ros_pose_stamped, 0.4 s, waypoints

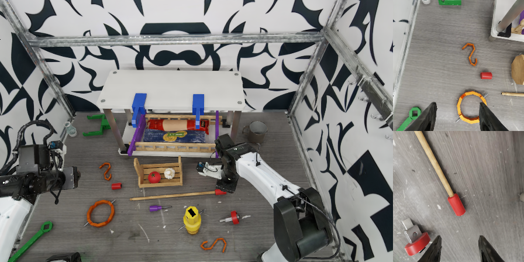R 286 -185 98, 15 7 -99, 93 -34 12, 46. L 264 337 204, 56 8 -82, 13 -99 -1, 52. Camera -110 -83 889, 63 0 -77, -1 -100 -1
right_pose: {position: {x: 0.2864, y: -0.1849, z: 0.0983}, orientation: {x: 0.816, y: 0.572, z: 0.083, w: 0.014}}
right_gripper: {position: 0.0465}
left_pose: {position: {x: 0.2645, y: 0.3373, z: 0.2043}, orientation: {x: -0.953, y: -0.060, z: -0.296, w: 0.024}}
left_gripper: {position: 0.0522}

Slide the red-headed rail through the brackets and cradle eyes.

right_pose: {position: {x: 0.2866, y: -0.1599, z: 0.0833}, orientation: {x: 0.756, y: 0.653, z: 0.039, w: 0.017}}
right_gripper: {position: 0.0416}
left_pose: {position: {x: 0.2667, y: 0.3713, z: 0.2243}, orientation: {x: -0.951, y: -0.042, z: -0.307, w: 0.019}}
left_gripper: {position: 0.0524}
